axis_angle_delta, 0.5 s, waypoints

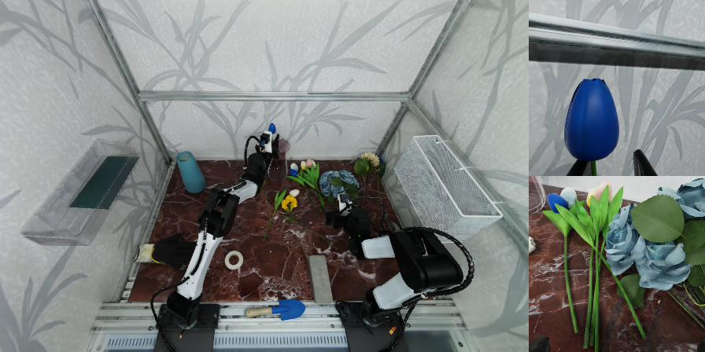R 382 -267 80, 91 7 -42, 13 -98 12, 94. L 636 4 266, 87 -36 34, -39 -92 3, 29. Camera -104 56 882, 64 -1 -77, -1 -100 0

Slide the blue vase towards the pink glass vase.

right position: 0.0 0.0 0.0
left position: -4.3 2.8 0.1; rotation: 0.21 0.82 0.53 1.6; gripper: 3.0
